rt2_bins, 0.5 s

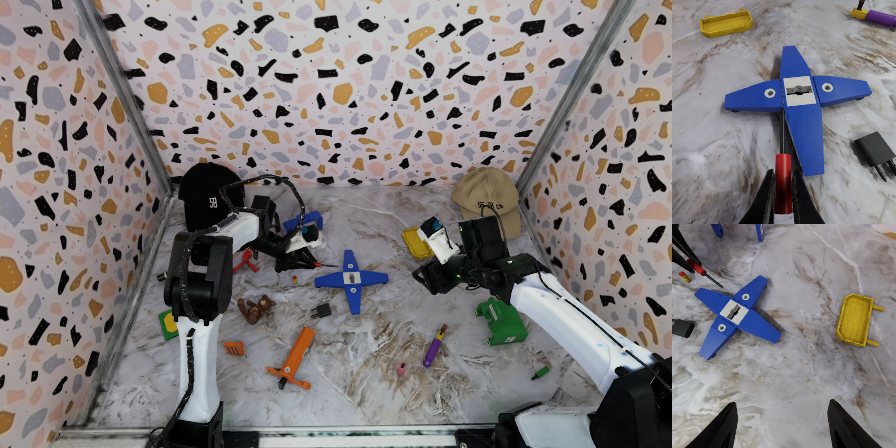R 328 -164 171, 53 38 -76, 59 -81 0, 63. L 417 106 63, -3 -79 -61, -100 3 1, 12. Camera -139 70 867, 65 -3 -76, -2 -100 3

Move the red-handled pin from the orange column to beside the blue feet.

0 128 128 128 128 128 128 80 134 135 114 122 131 134 255
